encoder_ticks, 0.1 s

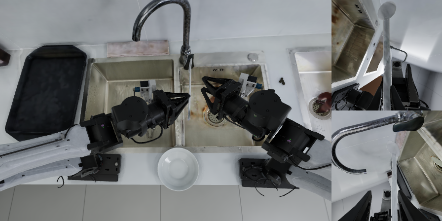R joints 50 48 25 6 6 105, 224 -74 216, 70 66 -28, -36 -2 -93, 42. L joints -64 64 31 15 -7 -107, 186 -16 211, 53 -79 -30, 37 -10 92, 14. Camera 0 1 710, 29 7 -96, 3 -100 -6
2613,2593,2338,2115,2120,3242,42,1323,2781,2406,2223,1968,829,14

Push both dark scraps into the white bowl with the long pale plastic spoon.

2613,2593,2338,2115,2120,3242,41,1298,2797,2436,2262,1921,804,0
